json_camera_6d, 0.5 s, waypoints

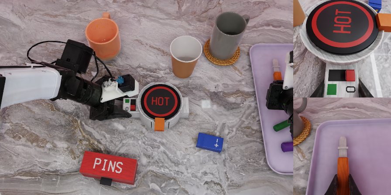R 351 -34 779, 8 -40 91, 100 5 -7, 17. L -54 24 771, 76 30 58, 0 89 -46, 44. Camera 723, -2 -45 -89
{"right": {"position": [0.351, -0.034, 0.779], "rotation": [0.015, -0.913, -0.407, 0.996, 0.048, -0.071], "gripper": 0.017}, "left": {"position": [-0.054, 0.024, 0.771], "rotation": [0.654, -0.343, -0.674, -0.005, 0.890, -0.457], "gripper": 0.044}}

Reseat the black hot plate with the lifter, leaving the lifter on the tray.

{"right": {"position": [0.352, -0.030, 0.794], "rotation": [0.015, -0.912, -0.411, 0.996, 0.051, -0.075], "gripper": 0.000}, "left": {"position": [-0.053, 0.024, 0.770], "rotation": [0.655, -0.344, -0.673, 0.006, 0.893, -0.451], "gripper": 0.000}}
